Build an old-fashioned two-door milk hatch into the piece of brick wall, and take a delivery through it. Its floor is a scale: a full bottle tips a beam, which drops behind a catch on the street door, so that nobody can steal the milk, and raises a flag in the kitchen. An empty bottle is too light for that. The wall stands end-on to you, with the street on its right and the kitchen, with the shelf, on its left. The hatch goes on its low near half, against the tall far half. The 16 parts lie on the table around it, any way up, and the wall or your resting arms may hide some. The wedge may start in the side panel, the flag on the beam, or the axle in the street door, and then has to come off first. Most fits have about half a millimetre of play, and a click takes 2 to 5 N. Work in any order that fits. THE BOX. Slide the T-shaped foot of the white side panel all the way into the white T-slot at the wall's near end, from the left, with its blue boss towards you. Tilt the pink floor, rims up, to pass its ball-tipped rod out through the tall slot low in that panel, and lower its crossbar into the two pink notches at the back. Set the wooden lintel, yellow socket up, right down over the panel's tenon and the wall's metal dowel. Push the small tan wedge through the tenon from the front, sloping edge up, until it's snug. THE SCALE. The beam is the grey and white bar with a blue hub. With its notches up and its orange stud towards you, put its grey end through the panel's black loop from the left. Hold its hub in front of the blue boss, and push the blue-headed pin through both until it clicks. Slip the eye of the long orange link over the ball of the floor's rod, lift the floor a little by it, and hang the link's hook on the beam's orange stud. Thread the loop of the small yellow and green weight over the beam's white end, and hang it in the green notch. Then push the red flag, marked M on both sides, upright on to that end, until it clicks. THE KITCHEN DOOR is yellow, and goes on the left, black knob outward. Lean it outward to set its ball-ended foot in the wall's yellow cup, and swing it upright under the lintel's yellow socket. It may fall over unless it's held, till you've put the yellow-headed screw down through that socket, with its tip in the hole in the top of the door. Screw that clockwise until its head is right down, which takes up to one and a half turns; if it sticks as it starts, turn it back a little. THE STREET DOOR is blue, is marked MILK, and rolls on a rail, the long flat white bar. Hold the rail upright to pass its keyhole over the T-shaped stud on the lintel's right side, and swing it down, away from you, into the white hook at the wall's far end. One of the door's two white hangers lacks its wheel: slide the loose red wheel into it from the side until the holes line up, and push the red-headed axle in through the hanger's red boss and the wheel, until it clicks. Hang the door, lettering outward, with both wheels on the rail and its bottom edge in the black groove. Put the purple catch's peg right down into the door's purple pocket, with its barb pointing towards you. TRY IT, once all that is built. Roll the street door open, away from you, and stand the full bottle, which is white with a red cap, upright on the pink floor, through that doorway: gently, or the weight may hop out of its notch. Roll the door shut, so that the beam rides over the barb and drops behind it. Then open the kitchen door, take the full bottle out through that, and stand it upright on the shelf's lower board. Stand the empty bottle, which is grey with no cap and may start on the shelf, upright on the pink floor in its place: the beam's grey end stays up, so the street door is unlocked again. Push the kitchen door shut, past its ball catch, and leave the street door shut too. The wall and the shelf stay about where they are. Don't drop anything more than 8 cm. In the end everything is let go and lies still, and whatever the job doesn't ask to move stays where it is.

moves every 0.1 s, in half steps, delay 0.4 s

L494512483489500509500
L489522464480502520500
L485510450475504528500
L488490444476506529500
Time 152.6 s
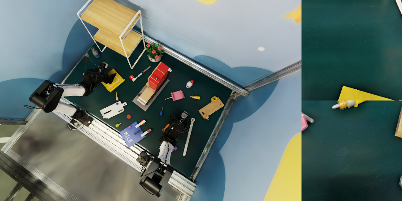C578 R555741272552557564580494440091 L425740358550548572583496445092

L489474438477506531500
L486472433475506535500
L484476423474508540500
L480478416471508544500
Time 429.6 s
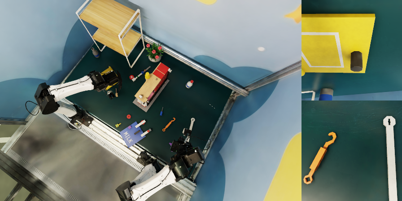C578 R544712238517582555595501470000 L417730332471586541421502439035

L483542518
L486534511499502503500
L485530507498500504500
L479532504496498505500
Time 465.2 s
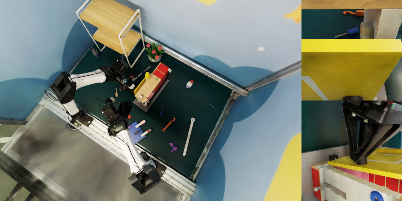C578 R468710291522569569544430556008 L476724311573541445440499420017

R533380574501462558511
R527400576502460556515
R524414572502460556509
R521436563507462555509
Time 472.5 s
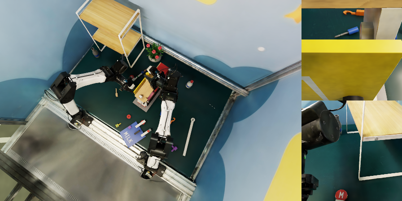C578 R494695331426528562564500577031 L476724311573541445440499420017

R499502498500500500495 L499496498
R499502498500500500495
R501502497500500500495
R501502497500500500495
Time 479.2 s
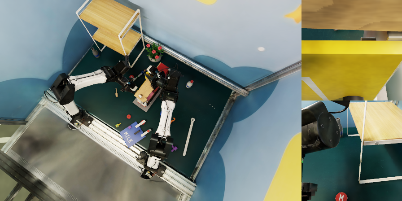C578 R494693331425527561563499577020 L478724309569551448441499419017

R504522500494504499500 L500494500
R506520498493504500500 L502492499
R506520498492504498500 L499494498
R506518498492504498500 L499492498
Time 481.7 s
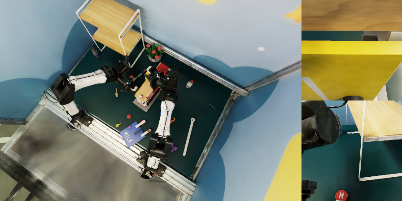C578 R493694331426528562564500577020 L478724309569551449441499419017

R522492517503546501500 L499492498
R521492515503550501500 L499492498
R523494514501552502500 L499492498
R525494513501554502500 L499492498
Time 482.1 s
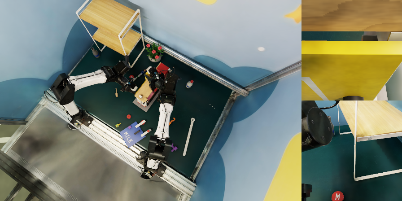C578 R493694331431528567570500571020 L478724309569551449441499419017

R525496510502554503500 L499492498
R527496509502554503500 L500492500
R528496506501554502500 L500492500
R528498506499554503500 L499492498
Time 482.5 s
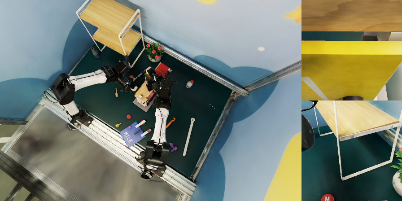C578 R494695332449528581585500553020 L478724309569551449441499419017

R528498503499556503500 L500492500
R527500502501554502500 L499492498
R526500500501554502500 L500492500
R523500499501550502500 L499492498
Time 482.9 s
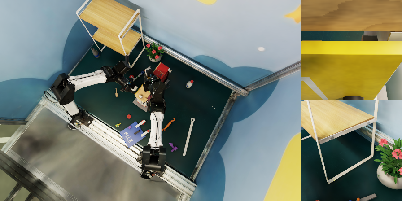C578 R494695332469528591595500533020 L478724309569551449441499419017

R519500497499546503500 L500492500
R517500496499538503500 L500492500
R514500496499534503500 L499492498
R511500498498526501500 L499492498
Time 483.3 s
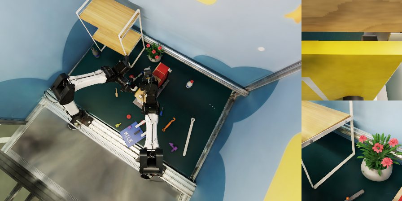C578 R495695333490528595599500510020 L478724309569551449441499419017

R506500498500522500500 L501492497
R504502500499518498500 L499492498
R501500502499516498500 L500492500
R501502502497512499500 L500492500
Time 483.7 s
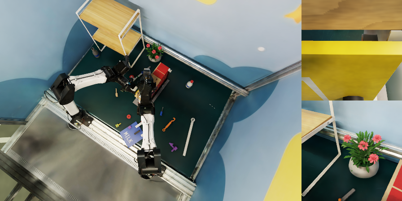C578 R495695333506528596600501494020 L478724309569551449441499419017

R502502503497510499500 L500494500
R501502502497506499500 L500494500
R501502502497506499500 L500494500
L502494499
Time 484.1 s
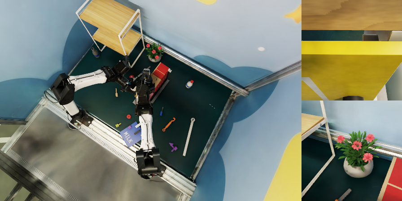C578 R495695332512527595599501487020 L478724309569551449441498419017

L502494499
L500494500
L500492500
R499502503497504499514 L498492504502500499514
L496490505502500499514
R496494505502504499517 L496490505502500499512
R494488509504500500509 L506486510508502490500
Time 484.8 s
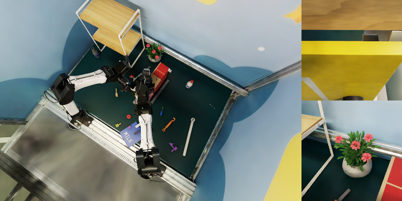C578 R495695332514527595599502485020 L478724309569551449441498419017

R494486509506498501505 L508484509507502489500
R496478512508498502500 L510484508507504489500
R494474513511498502500 L511484507509504487500
R495474515511498502500 L512484504508504486500
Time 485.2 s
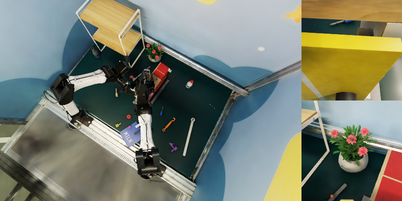C578 R496697331517531594598499483039 L476725309567553448442493419030

R496476512511498502500 L510484505509504487500
R496478509510498501500 L510486505507504489500
R496482505508498502500 L510486505507504489500
R498490504 L510486505507504489500
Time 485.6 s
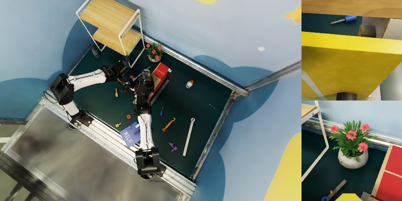C578 R496698331517532593598499483041 L476725309567553448443492418030

R497494502 L509486504505504490500
L509488504504502491500
L509488504502502492500
L509488504501500494500
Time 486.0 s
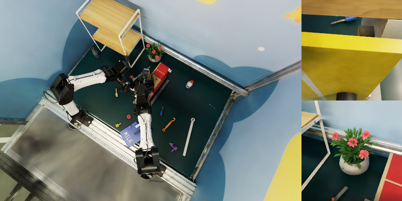C578 R495696332517529594598500483041 L476725309567553448442493419030

L507490503
L506492506
L506494506
L505498504
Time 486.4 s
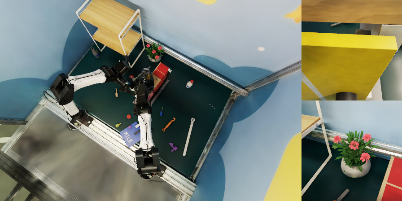C578 R495695333516528595599501483041 L476725309567553448441495419030

L503500505
L502502503
L500504504
L499504503
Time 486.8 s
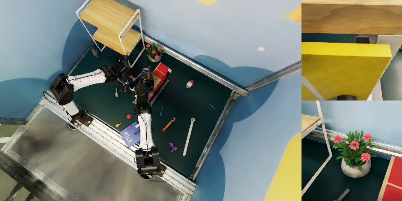C578 R495695333516528595599501484041 L477723309568551448441497420030

L499504503
hold
L501504502
L499502503
L499504503
L499502503
R496498500497488499500 L479494504499502503500
R487496501499476498500 L459486507496506505500
R483494499499464498500 L448466523491502501500
R483492496500458496500 L444450535488500496500
R490490495501464494500 L455456522487502494500
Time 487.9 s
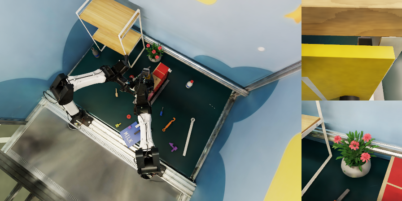C578 R495695333515528595599501484041 L477723309568551448441497419030

R485490491501458494500 L478454521476496489500
R481490488503450493500 L496452524466488484500
R485492484503442493500 L507448533457482480500
R487492482504438495500 L513444546450476477500
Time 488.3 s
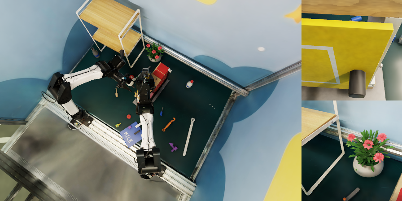C578 R493695333502529596600502498041 L471719316570551450444496417030

R484494482502436496500 L512446545450476477500
R479498482502436496500 L509452537451480479500
R478506483500436496500 L508454531457482480500
R481512481497436495500 L507452529462484481500
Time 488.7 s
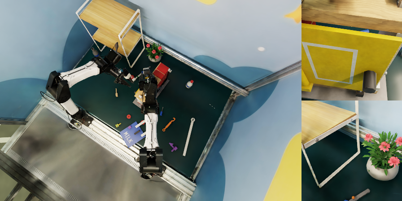C578 R493695333482529594598502519041 L471712323577541451451489413030

R482514483498452497500 L502464518474492486500
R485512481498454497500 L501466516479492485500
R487514480496456498500 L500472514480492487500
R492510484499464498500 L496482509482494490500
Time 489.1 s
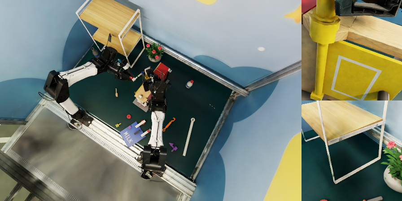C578 R493693332460528587591502541041 L472707329586526456462475411030

R500510486497468499500 L496482512483494492500
R499512484497468499500 L496484512483492492500
R498510489497474499500 L494494509486494492500
R501512490499478498500 L494502509485494495500
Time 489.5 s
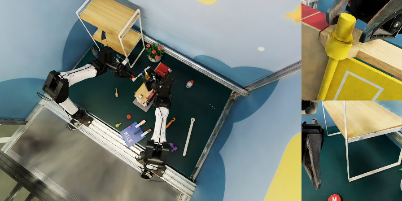C578 R492694331441528575579501562041 L473702333591514460467464412030

R504514491497480499500 L496504512488492496500
R505510497499480498500 L496512512486492497500
R508510497499482498500 L497520514486492500500
R505512492497486499500 L499524513488492500500
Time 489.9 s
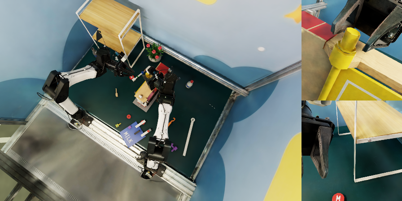C578 R492693331432528568571501571041 L473699335593508463469458414030

R501514487497490502500 L500526512491494501500
R501514487497492502500 L499532510494496502500
R502512489497494502500 L500536507495496503500
R504512491 L500540507496496505500
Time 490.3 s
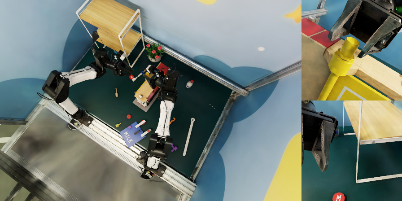C578 R493693333428528564566499575041 L473697335594504465470455416030

R503512493 L500542507494496506500
R502508496 L500536507496498505500
R499504498 L499522506
L499508503
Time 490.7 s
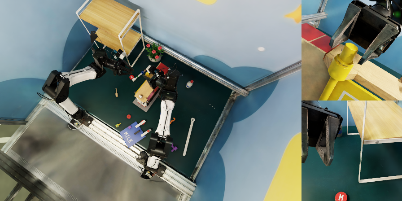C578 R493693332426528561564499577041 L473695336594502466470454416030

hold
hold
hold
R497500499500500500495
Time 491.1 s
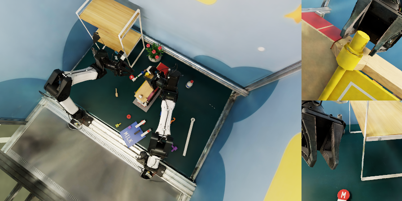C578 R493695331425528560562501578041 L473700337594503467473450418030

R496500500502500499495
R496500500502500499495
R496500500502500499495
R496500500502500499495
